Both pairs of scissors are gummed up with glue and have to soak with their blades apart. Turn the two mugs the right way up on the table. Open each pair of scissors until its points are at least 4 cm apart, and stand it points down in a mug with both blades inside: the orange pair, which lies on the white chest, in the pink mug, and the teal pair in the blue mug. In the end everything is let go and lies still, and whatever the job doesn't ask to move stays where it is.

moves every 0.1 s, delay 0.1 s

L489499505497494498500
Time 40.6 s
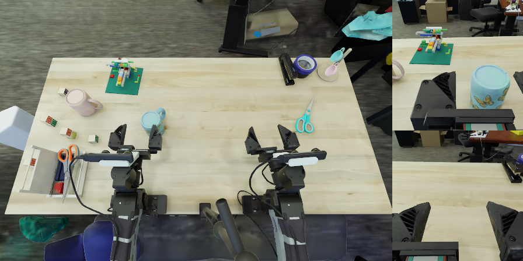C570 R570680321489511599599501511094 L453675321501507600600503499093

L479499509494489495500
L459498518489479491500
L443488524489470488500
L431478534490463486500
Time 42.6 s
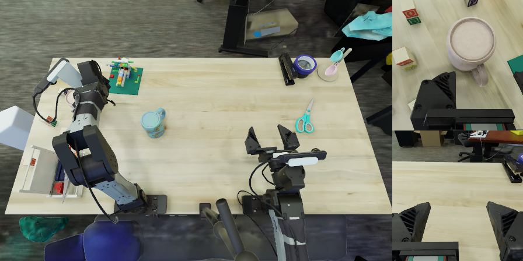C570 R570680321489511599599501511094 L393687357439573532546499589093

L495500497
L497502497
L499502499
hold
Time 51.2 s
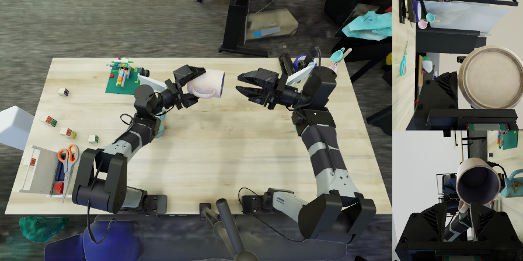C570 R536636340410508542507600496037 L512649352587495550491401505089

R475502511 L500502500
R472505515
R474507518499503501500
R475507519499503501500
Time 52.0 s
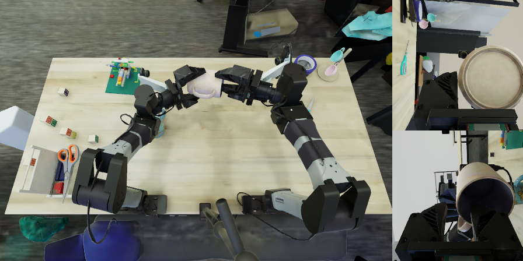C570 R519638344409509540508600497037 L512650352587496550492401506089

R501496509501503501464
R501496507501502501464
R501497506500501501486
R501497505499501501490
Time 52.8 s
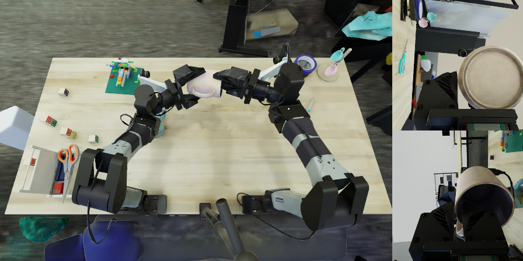C570 R518639346409508541508600498011 L512650353586496550490401509089

R501496502 L501499500503500502490
R501496502 L501499500503500502490
R501496502 L500499501503500501490
R501497502 L500499501503499501490
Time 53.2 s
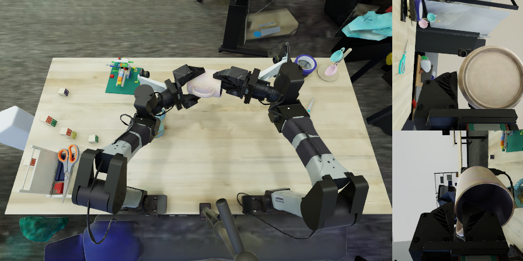C570 R518639346409508541508600498011 L512650353586496551490401509089

R501497502 L500500501503500501490
R501497502
R501497501 L500500501503500501514
R501497501 L501500500502500501505
R501497501
R498502494502497499493 L499501502496499498500
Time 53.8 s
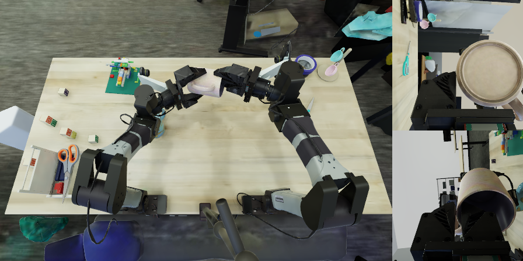C570 R519637348411508544506600495008 L513649352587496549494400503093

R498502494503496499493 L499502502495500498500
R498503494503497499493 L500502502495500498500
R498503494503497499493 L491502500495501498500
R498503495502497499493 L482503498495501498500
R498502495502497499493 L465505496495502498500
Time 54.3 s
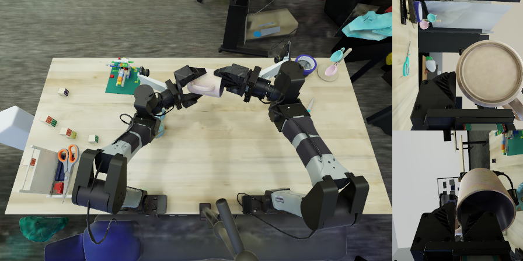C570 R519637348411508544506600495008 L512649352587496549494400502093

R499503496502498499493 L451507496495501498500
R500503498 L446508495494500498500
R500503499 L450508492494500497500
R500517498499500491494 L466510489492503497500
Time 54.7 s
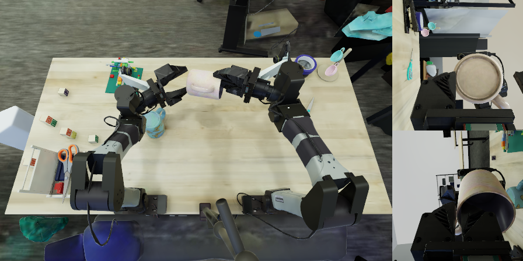C570 R518639347410508542507600495008 L493647354584493553494400496093

R499529496498499483494 L478516488489505497500
R499537495496499475494 L491518490487505497500
R500537495497499470494 L498519492487504497500
R499537494497497464494 L501520494486504496500
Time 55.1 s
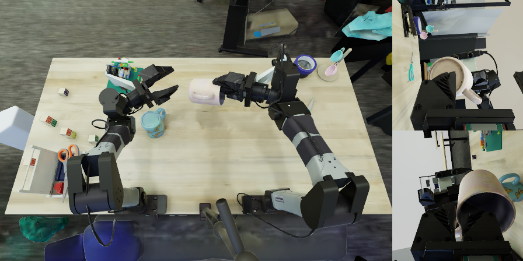C570 R518649346413528541526596491008 L487646352585492551494400493093

R501542492496496460494 L501520495486503496500
R502546492493495455494 L501520497485502496500
R505549490492495452494 L500522498485501496500
R506549489491494450494 L500520499486501497500
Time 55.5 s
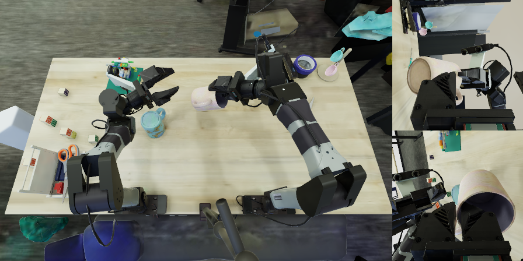C570 R516658346426557536558581491008 L488647351586492550493400495093

R508548487491493450494 L499515500489501498500
R509547487491493450494 L499509501493500499500
R511546487491493449494 L499506501496500499500
R508543490493493452494 L500503501
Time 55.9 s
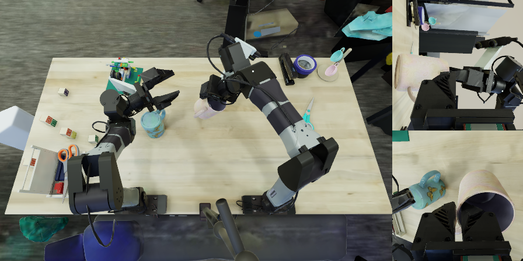C570 R511672344457587525589546494008 L488650351587495550491401505093

R506539493494493455494
R511537492496496466494
R519536491496498475494
R527531488496501482494
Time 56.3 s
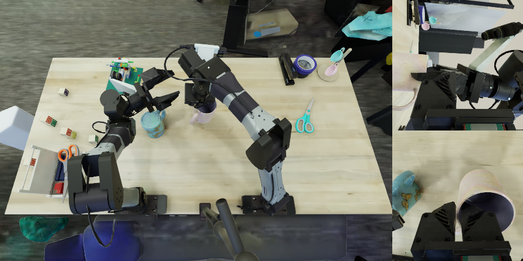C570 R503685344485597519599515504008 L488651351587495550491401506093

R528527492497502486494
R524524495499502489494
R520518497500502491494
R517513499501502493494
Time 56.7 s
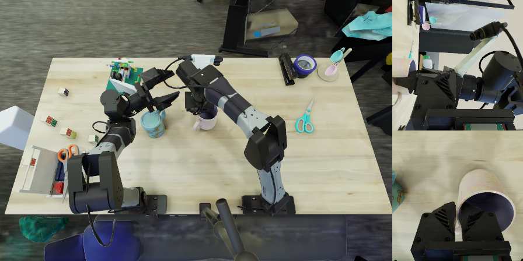C570 R506695341492599515600507504008 L488651351587495550491401507093

R516509500502502493494
R517504499502502493494
R518501498501502493494
R517502498501502493494
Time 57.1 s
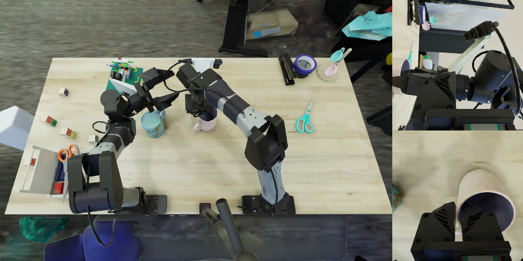C570 R506697342492599515600507504008 L488651351587495550491401507093

R517501498501502493494
R517502498500502493494
R517502498500502492494
R517502498500502493494
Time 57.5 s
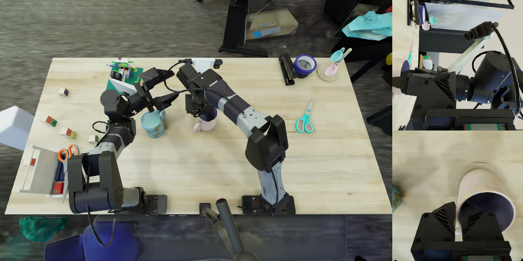C570 R506697342492598516600507504008 L488651351587495550491401506093

R516501498500502493494
R514502497499501494494
R512502496499501495494
R509501495498501496494
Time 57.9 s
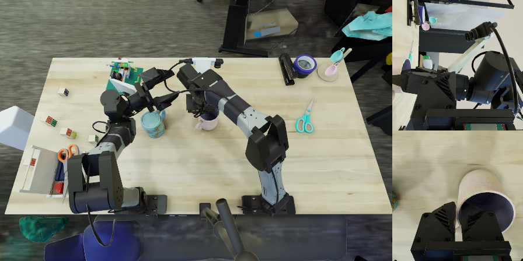C570 R508697342496598518600504503008 L488651351587495550491401506093

R507501494498500497494
R505501495498500498494
R501501496
R499501496
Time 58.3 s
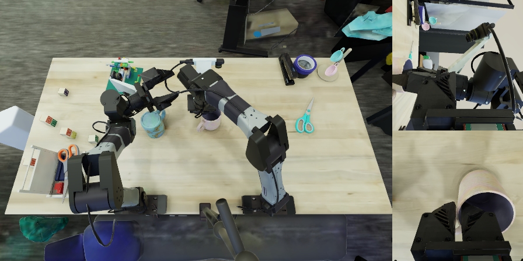C570 R510698342499598518600501502008 L488651351587495550491401506093

R499501497
R498500497
R498501497
R498501497
R499500497
R499500497
R499500498
R498500498
R498500498
R499500499499500501520 L495510497501498507500
R500500501500500500520 L491519494502496515500
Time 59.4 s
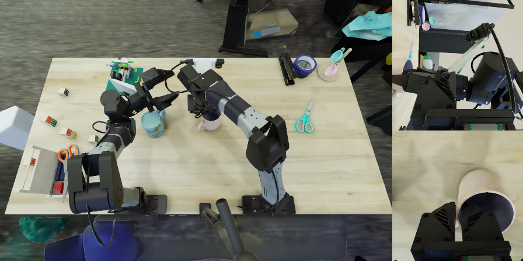C570 R511698342499598518600501502009 L488651351587495550491401505093

R499487501503500503515 L486523487503494521500
R495474505508500506500 L483521481505494524500
R494454507512500510500 L482522478506494526500
R492438510516500513500 L482527477504495528500
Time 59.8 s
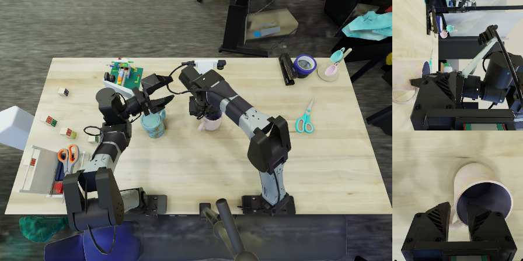C570 R513694339500599517600500502026 L482656347582510557513401498093

R491441511516500513500 L480530476502494532500
R491452510514500511500 L477530474502494535500
R491473511509500507500 L472525472503494542500
R490488511506500505500 L467524471502493547500
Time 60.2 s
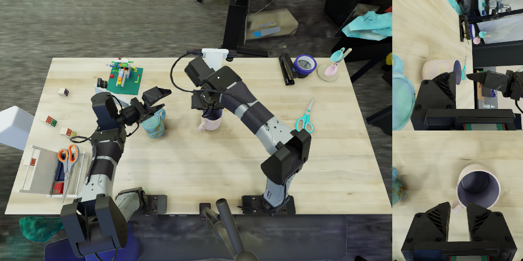C570 R513679339491596528600509503026 L477663342572529563540408496093

R490494512504500504500 L464523470502493551500
R490494512505500504500 L461523469501493553500
R490494512505500504500 L462528468500494554500
R489494513505500504500 L464530469499495554500
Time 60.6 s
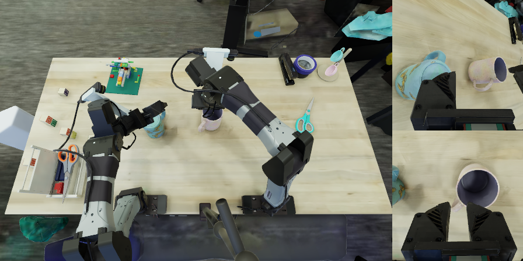C570 R513679339491595528600509503026 L467668335546555570579438497093

R490494512505500504500 L469538471498498550500
R491494511504500504500 L472549472497499545500
R493495509503500503500 L479550476495500535500
R495497506 L485539482496501526500
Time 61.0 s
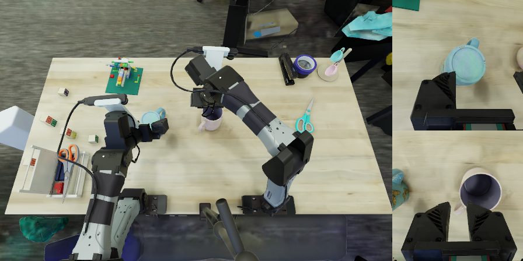C570 R512677341489594531599511503026 L462679326517569570598481494093

R497500503 L489517492500500516500
R499503500 L492502498502499508500
R500504499 L494495501503499504500
R500504499 L497493502503499501500
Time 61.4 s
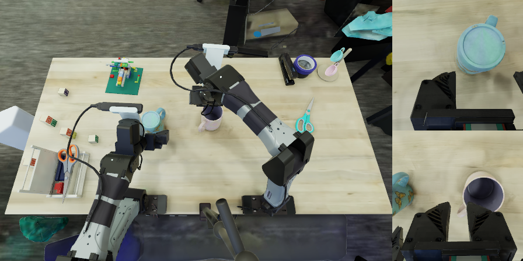C570 R511676342487593533599513503026 L459688323506574567600498493093

R501503499 L499494501503499500500
R501503499 L500494501503500500500
R501503499 L500495501
R501503499 L500498500
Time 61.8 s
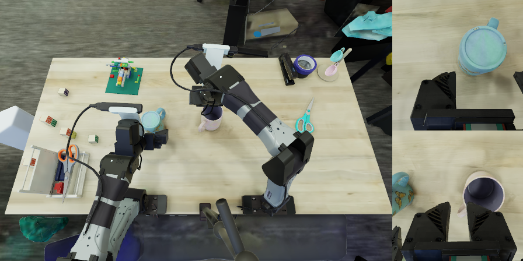C570 R511676342487594533599513503026 L459687323505573568600499493093

R501502499
hold
hold
L502505510501500499500
L503509521502500499500
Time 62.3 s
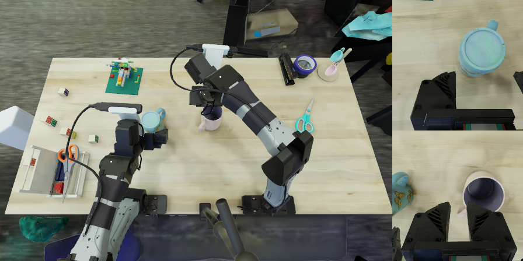C570 R511677342487594533599513503026 L459686323505572569600499493093

L504516529
L505520532
L504521531
L503517531504499499500
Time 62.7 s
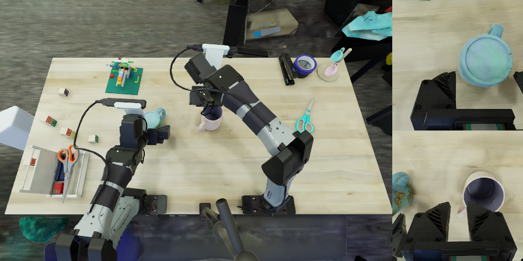C570 R511677342487594533599513503026 L460694330505574567600499493093

L502515528504499499500
L502515523503500499500
L501508515
L501502510
